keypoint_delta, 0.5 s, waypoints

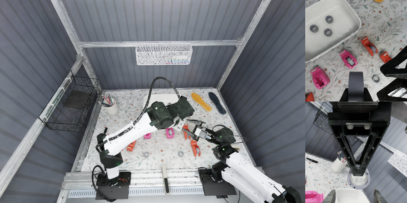R 157 582 322, -91 -18 38, 41 -58 70, 47. L 111 557 334, 32 81 50, 83 1 -55, 18. Camera 886, -1 77 63, 100 1 0

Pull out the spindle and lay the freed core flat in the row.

R500494500499492501508484501 L500500500485500510515501490
